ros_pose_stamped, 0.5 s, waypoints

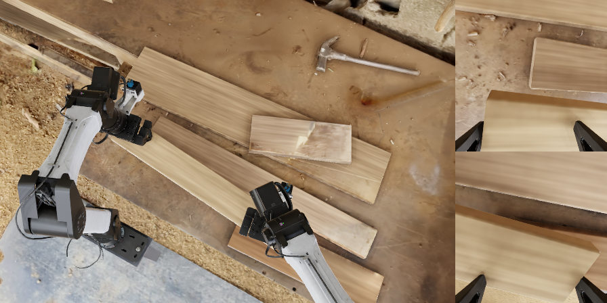R 190 -55 92, 6 12 -99, 15 -98 -11, 95. L 256 376 104, 19 -13 -97, 12 -98 16, 95. Camera 24 -32 1144, 28 15 -95, 47 -88 0
right_pose: {position: {x: 0.1905, y: -0.0547, z: 0.0916}, orientation: {x: -0.995, y: -0.075, z: -0.033, w: 0.058}}
right_gripper: {position: 0.0946}
left_pose: {position: {x: 0.2557, y: 0.3763, z: 0.1038}, orientation: {x: 0.991, y: 0.066, z: 0.092, w: 0.073}}
left_gripper: {position: 0.0946}

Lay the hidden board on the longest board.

right_pose: {position: {x: 0.2477, y: -0.1391, z: 0.1214}, orientation: {x: -0.982, y: -0.117, z: -0.058, w: 0.137}}
left_pose: {position: {x: 0.2785, y: 0.1901, z: 0.1154}, orientation: {x: 0.980, y: 0.100, z: 0.055, w: 0.162}}
